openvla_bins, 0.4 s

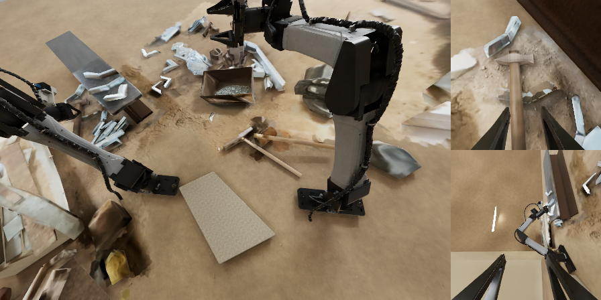R -37 -362 448, -100 9 2, 6 43 90, 63. L -676 -162 683, -11 -24 96, 97 -24 5, 47. Camera 575, -6 -41 -91

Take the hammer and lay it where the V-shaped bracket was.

128 128 128 129 128 128 175 128 123 100 127 128 128 132
